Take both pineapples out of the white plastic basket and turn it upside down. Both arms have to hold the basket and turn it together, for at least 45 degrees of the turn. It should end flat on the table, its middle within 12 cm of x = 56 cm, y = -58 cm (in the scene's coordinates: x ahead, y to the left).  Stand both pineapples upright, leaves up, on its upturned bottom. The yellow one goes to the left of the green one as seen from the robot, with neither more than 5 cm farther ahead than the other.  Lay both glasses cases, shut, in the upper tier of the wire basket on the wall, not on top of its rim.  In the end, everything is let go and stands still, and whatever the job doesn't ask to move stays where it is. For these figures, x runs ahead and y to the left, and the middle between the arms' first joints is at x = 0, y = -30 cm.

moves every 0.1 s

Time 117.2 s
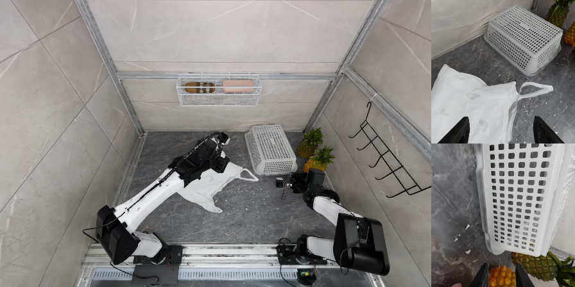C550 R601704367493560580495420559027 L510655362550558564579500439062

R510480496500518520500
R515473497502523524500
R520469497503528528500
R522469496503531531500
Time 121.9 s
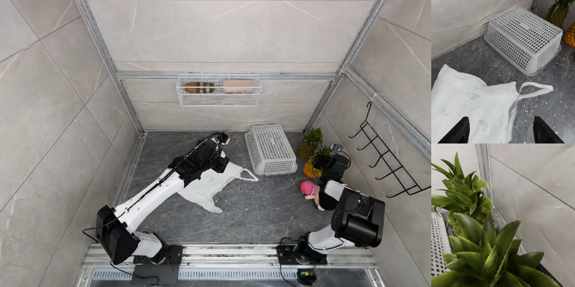C550 R644684384541533585590500457065 L510655362550558564579500439062

R497504504
R497504503
R499503501
hold
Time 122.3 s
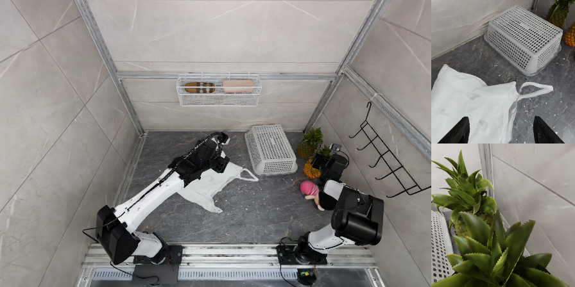C550 R643685385540533586591500458065 L510655362550558564579500439062

hold
hold
R500502499
R500502499
R500502500
R499502500
R499502500
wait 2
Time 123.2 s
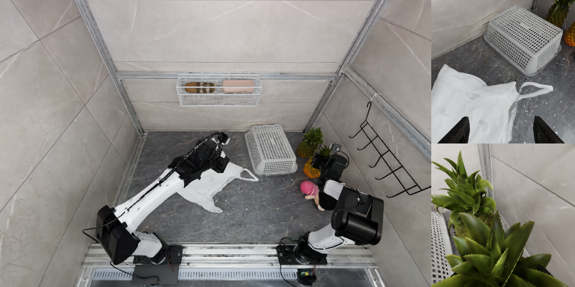C550 R643685385540532585590500457065 L510655362550558564579500439062

R500501499500499500460
R500501499500499500460
R500501499500500500460
R499501499500499501470
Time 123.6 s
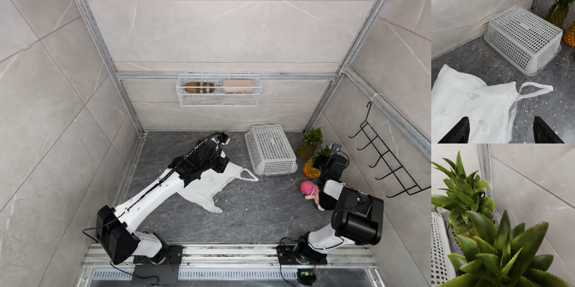C550 R644685385541532585590499457029 L510655362550558564579500439062

R499501499500499501472
R499501499500499501472
R499501499500500501472
R498495498
R497489496
R496473491
R494458487
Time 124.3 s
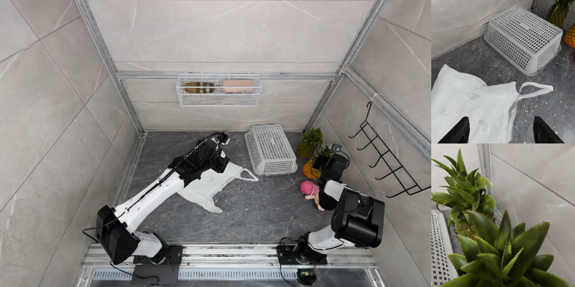C550 R643684383540535584590499457029 L510655362550558564579500439062

R490437484502499500490
R487418484504498499490
R477413486505496498490
R467419487503493499490
